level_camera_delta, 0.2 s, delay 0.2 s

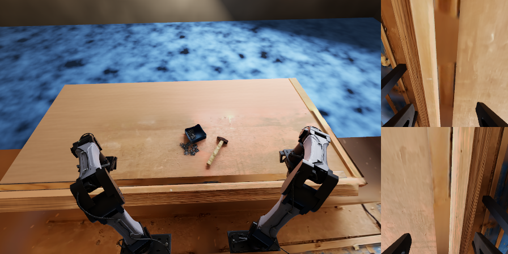R 455 777 361, -3 100 -4, 4 -4 -100, 75. L -384 784 332, 5 100 -4, -4 4 100, 74. Camera 888, -1 78 62, 100 1 0

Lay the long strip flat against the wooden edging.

R500486500503500498501 L497478498505500505501
